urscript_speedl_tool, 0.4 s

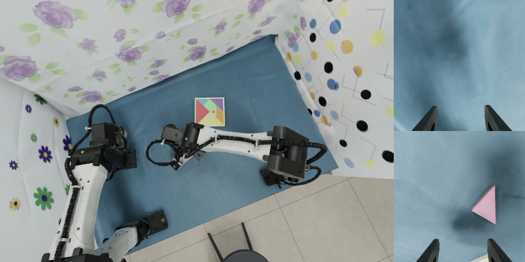R -8 761 81, 2 100 0, -75 1 66, 54. L -260 713 24, -1 100 0, 99 1 15, 52. Camera 807, 0 98 19, 100 0 0

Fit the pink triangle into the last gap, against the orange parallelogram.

speedl(in_tool([0.015, 0.024, 0.017, -0.01, 0.00, -0.21]), a=5) # right
rq_move(108) # right
speedl(in_tool([-0.004, -0.029, -0.005, -0.01, -0.01, -0.13]), a=5) # left
rq_move(111) # left
